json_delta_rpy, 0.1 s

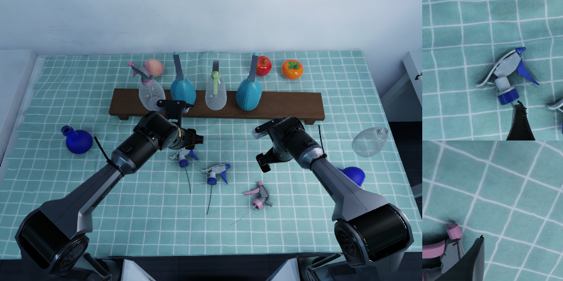R 308 -226 110, 7 -20 -98, 35 -91 21, 99. L 342 74 187, 35 -8 -93, -12 -99 4, 46. Camera 22 -18 857, 43 1 -90, -1 -100 -2

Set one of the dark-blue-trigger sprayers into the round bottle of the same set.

{"right": {"position": {"x": 2.1, "y": -13.1, "z": -0.4}, "rotation": {"roll": -0.8, "pitch": 0.8, "yaw": 1.4}, "grip": 1.00}, "left": {"position": {"x": -1.6, "y": -10.2, "z": -2.3}, "rotation": {"roll": -0.5, "pitch": 0.8, "yaw": -0.1}, "grip": 0.45}}
